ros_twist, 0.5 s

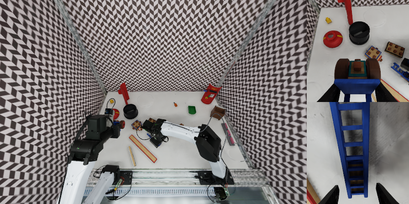R 207 37 31, -1 -2 -100, 72 -70 1, 58. L 230 293 244, 71 -4 -71, -5 -100 1, 52. Camera -44 66 797, 63 1 -78, 0 -100 -1

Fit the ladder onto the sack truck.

right_twist: {linear: {x: 0.001, y: -0.001, z: 0.001}, angular: {x: 0.00, y: 0.00, z: 0.00}}
right_gripper: {position: 0.058}
left_twist: {linear: {x: 0.000, y: 0.000, z: 0.000}, angular: {x: 0.00, y: 0.00, z: 0.00}}
left_gripper: {position: 0.011}
